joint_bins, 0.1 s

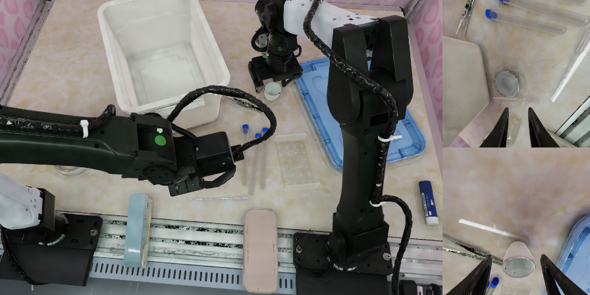R joints 21 126 99 -61 0 0, 399 -151 40, 2 1 -100, 35 -94 0, 69. L joints -74 92 61 -50 -22 0, 143 25 91, 39 -4 -92, -88 -31 -36, 28. Camera -100 -60 700, 43 3 -90, 8 -100 0

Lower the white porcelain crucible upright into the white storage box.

128 128 128 129 128 128 182 128 128 128 128 128 128 74
